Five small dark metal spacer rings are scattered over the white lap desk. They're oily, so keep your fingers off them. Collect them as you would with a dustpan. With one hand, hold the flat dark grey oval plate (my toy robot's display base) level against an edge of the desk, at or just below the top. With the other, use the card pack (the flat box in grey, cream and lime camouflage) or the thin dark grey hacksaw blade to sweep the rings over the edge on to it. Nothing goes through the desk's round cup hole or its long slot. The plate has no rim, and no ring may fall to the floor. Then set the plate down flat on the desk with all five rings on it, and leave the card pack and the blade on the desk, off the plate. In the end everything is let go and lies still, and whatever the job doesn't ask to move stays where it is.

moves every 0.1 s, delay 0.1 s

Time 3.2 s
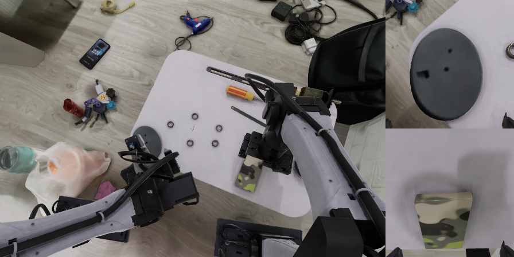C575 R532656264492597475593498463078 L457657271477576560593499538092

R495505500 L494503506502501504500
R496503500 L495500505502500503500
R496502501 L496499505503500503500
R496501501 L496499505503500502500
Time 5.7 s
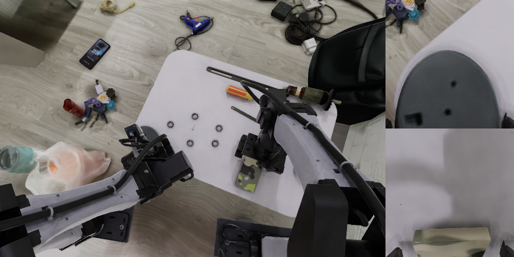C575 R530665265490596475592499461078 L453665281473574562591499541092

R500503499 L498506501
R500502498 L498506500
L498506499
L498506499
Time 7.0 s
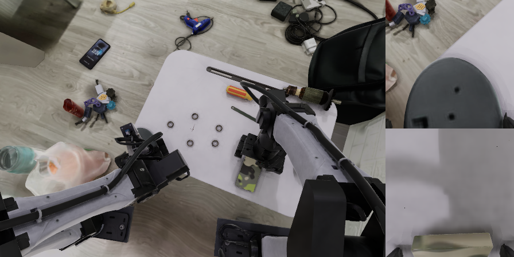C575 R530666265490596475592499461078 L448662279467573560591508540092

L523490492503498490500
L517496494502498492500
L515498494501498494500
L514499493501499495500
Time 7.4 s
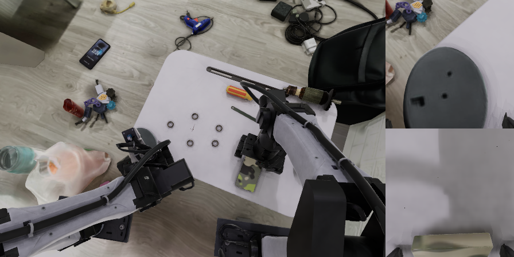C575 R530666265490596475592499461078 L452660276470573561592504540092

L513501492500499496500
L512500494500499496500
L510499497500499496500
L510497498500499496500
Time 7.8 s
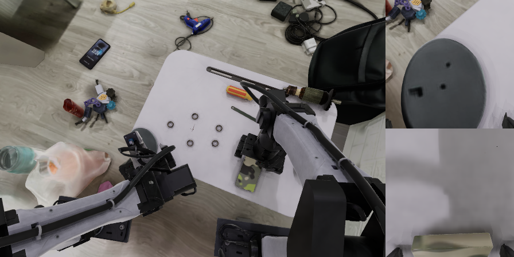C575 R530666265490596475592499461078 L453661274470573561591503540092

L510497498500500496500
L510497498500500497500
L510497499500500497500
L508498499
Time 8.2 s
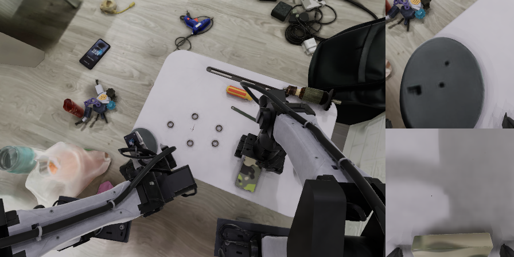C575 R530666265490596475592499461078 L454661274471573562591502541092

L505499499
L502501498
L501501499
hold
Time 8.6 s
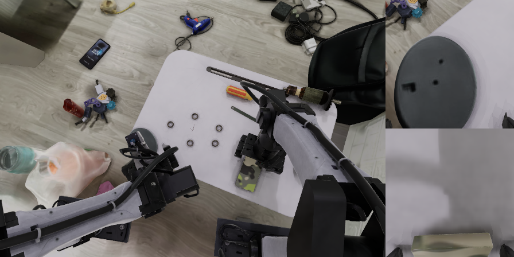C575 R530666265490596475592499461078 L455660274472574562591500541092

hold
hold
L496504504
L491509508499499500500
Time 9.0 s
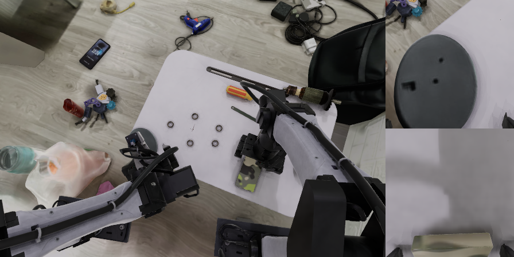C575 R530666265490596475592499461078 L455660274473574561591500541092

L487512509
L480514507498499504500
L480514505498500505500
L484510502498501504500
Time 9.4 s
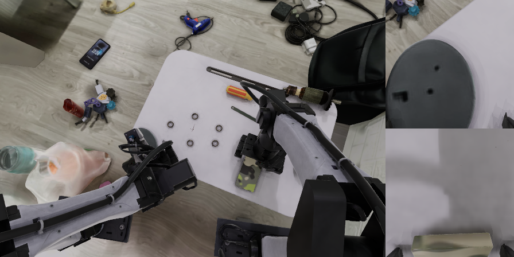C575 R530666265490596475592499461078 L455663277474574561590497543092

L485509502498501504500
L485509502498500504500
L484510502498499503500
L484511502498499503500
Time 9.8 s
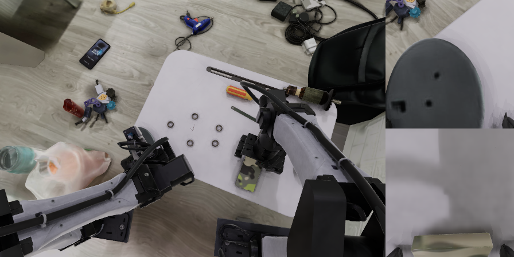C575 R530666265490596475592499461078 L453664279473574561591498542092

L484512502498499503500
L487511501
L490508499
L491507498
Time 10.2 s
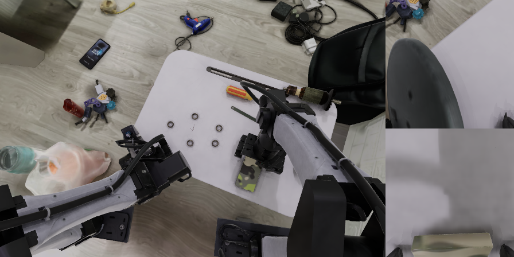C575 R530666265490596475592499461078 L451665280472574561590499543092

L491507498
L491507498
L491507498
L491507498
L491507498
L491507498
L494505499499500501500
L497503501500500500500
L500501502500500499500
L502500504501500498500
L503500504
L503499504
L504498505
L504498505501500497500
L505497505501500497500
L506497506502500496500
L506496506502500496500
L507495506502500496500
L507495507502500495500
L508494507502500495500
L508494507502500495500
L509494508503500495500
L509494507503500495500
L508494507502500495500
L508494507502500495500
L509494507502500495500
L508494507503500495500
L508494507503500495500
L508494507503500495500
L508493507503500495500
L508492508503500495500
L508491508503500494500
L509490508503500494500
L509490508504499494500
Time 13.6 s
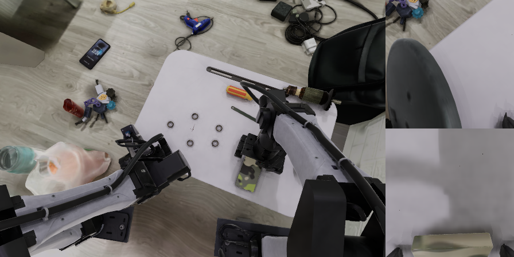C575 R530666265490596475592499461078 L451665280472575561590499543092

L509490508504499494500
L509489509504499494500
L509488509505499494500
L509488509505499494500
L509488509505499494500
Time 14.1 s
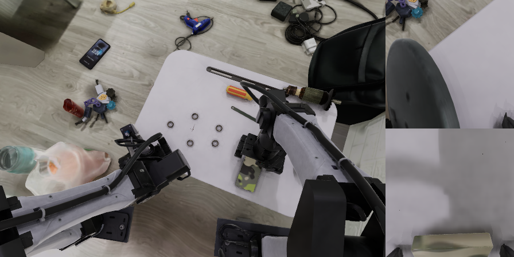C575 R530666265490596475592499461078 L451665280473575561590498543092

L509487509505499494500
L509487509505499494500
L508488509505499494500
L508489509505499494500
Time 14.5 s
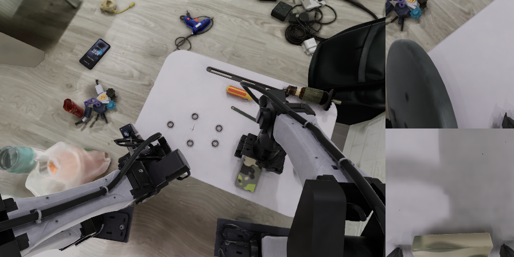C575 R530666265490596475592499461078 L451664281474575561590496543092

L508489508504499495500
L507490508504499495500
L507490508504499495500
L507490508504499495500
L507491507504500496500
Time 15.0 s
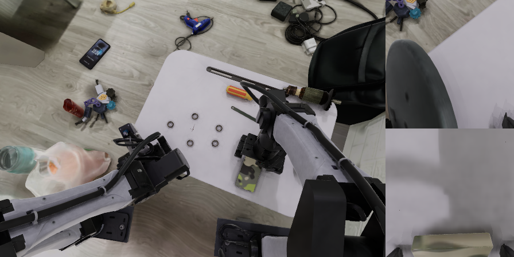C575 R530666265490596475592499461078 L451663281474575561590495544092

L507492506503500496500
L507493506503500497500
L506494506503500497500
L505496504502500498500
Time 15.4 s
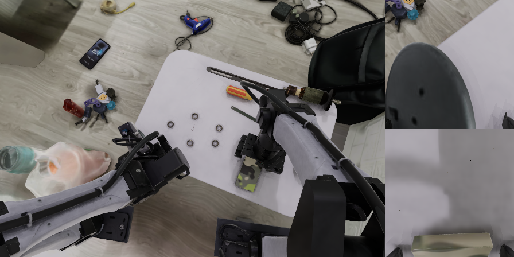C575 R530666265490596475592499461078 L453662282476574563589491544092

L497500499
L493503497499500503500
L493503497499500503500
L493503497
L494503497
L494503497
L494503498
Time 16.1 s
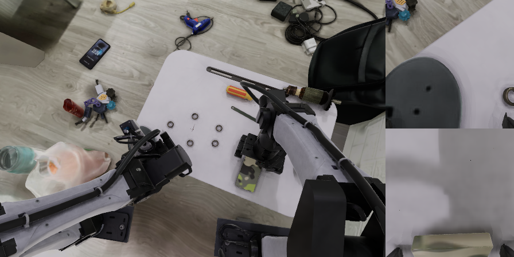C575 R530666265490596475592499461078 L455661283479573565589488544092

L496502498
L497501499
hold
hold
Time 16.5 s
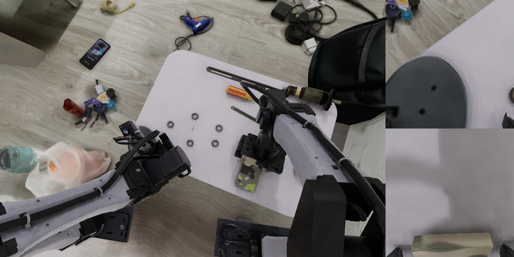C575 R530666265490596475592499461078 L454661283478574564589489544092

hold
hold
L499495497500502501500
L498491493499503502500
L497494487498506503500
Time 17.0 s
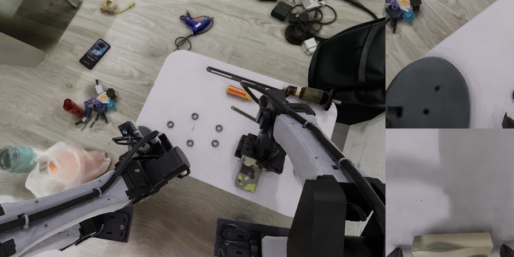C575 R530666265490596475592499461078 L453661282477573564590491543092

L498498483498509504500
L497503479497511505500
L497503480497510505500
L499502486498507504500
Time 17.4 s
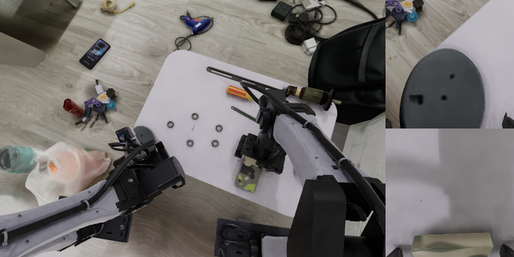C575 R530666265490596475592499461078 L450660277478574564593496536092

L502506490499505502500
L502509493499504501500
L500510493499504502500
L502508495499503501500
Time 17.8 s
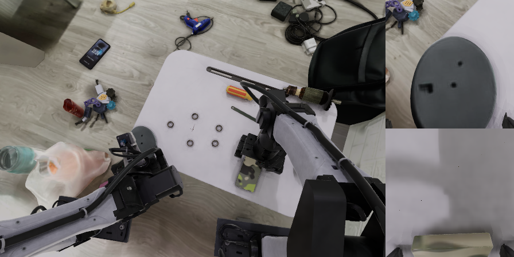C575 R530666265490596475592499461078 L449661274479574564595500531092

L503508497
L503510498
L502512498
L501512497
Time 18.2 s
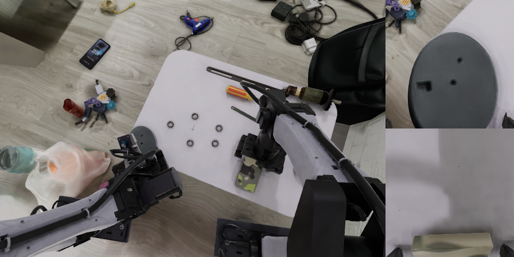C575 R530666265490596475592499461078 L449663273480574564595499530092

L502509497
L502506498
L503505498
L503504498
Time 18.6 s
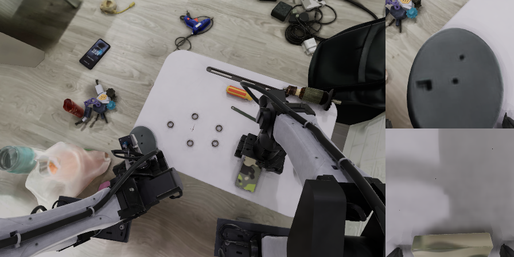C575 R530666265490596475592499461078 L449665273480574564595500530092

L502504498
L502504498
L502504498
L502503498
